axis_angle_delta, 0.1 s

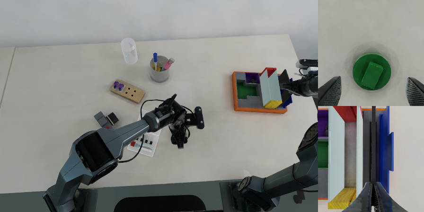R 355 -531 138, 34 -3 -94, -12 -99 -2, 4. L 237 -93 58, 0 -17 -98, -100 0 0, 76. Camera 10 -5 860, 39 -1 -92, -5 -100 -1

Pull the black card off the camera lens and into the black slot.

right position: 0.6 0.0 -0.7; rotation: -0.24 -0.97 -0.02 1.9; gripper: 0.0
left position: 0.0 0.0 0.0; gripper: 7.6
